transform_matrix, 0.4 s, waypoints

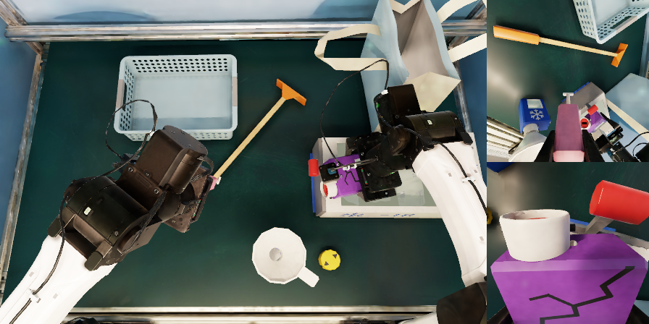R 342 -236 133, 1 17 -98, 98 21 5, 80. L 286 76 262, 34 -30 -89, 82 -37 43, 24. Camera 150 -1 853, 29 1 -96, 0 -100 -1
right matrix: -0.218 0.976 0.012 0.342 0.962 0.212 0.174 -0.236 0.167 0.049 -0.985 0.133; gripper: 0.080
left matrix: 0.461 0.821 0.336 0.286 0.879 -0.372 -0.297 0.076 -0.119 0.433 -0.894 0.262; gripper: 0.024

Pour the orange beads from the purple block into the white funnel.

right matrix: -0.239 0.971 0.002 0.348 0.925 0.227 0.306 -0.195 0.297 0.075 -0.952 0.128; gripper: 0.039
left matrix: 0.433 0.830 0.350 0.290 0.897 -0.357 -0.262 0.083 -0.093 0.428 -0.899 0.257; gripper: 0.000
